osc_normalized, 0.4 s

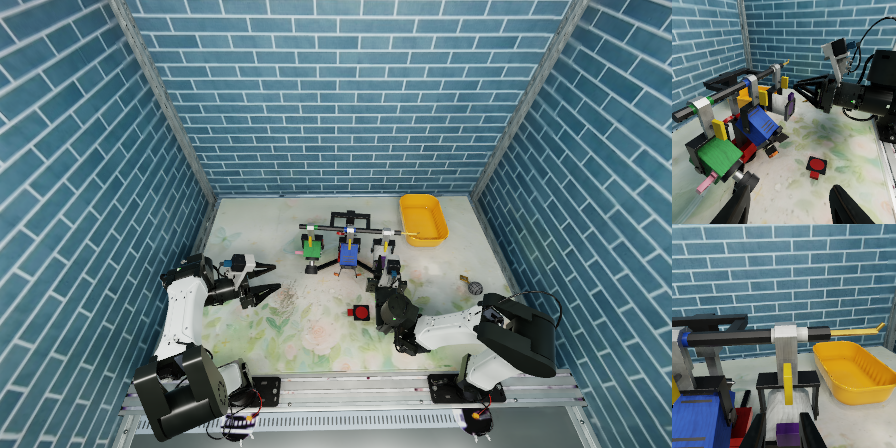R 289 -89 207, 100 -8 5, -8 -100 -3, 23. L 217 209 248, 33 -94 -12, -94 -34 1, 54. Camera -127 61 877, 64 -2 -77, -2 -100 1

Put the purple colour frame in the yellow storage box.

[-0.004, -0.005, 0.002, 0.000, 0.000, 0.000, 0.49, 0.000, 0.000, 0.000, 0.000, 0.000, 0.000, -0.19]
